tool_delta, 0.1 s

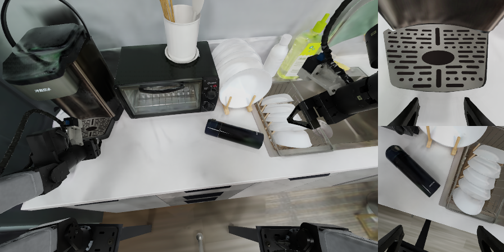R 298 324 235, -15 93 34, 91 0 41, 93. L -377 531 251, -12 70 70, 98 -1 17, 58. Camera 563, -1 85 52, 100 1 0

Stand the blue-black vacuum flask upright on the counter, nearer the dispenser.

R512479539509497472500 L500500500500500500499
